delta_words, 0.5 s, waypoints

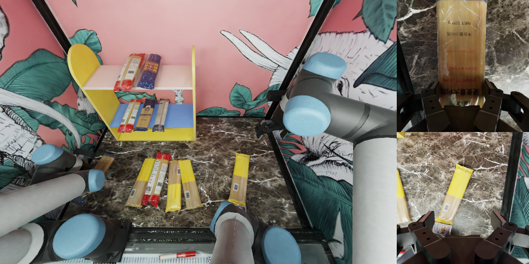R 278 447 347, -1 100 8, 100 0 8, 84. L -520 747 314, 3 99 14, 97 0 -24, 60. Camera 798, 1 77 63, 100 -1 0

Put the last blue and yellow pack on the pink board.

R right 0 tipaway 0 open 1 L left 1 up 3 near 5 tipaway 0 close 40
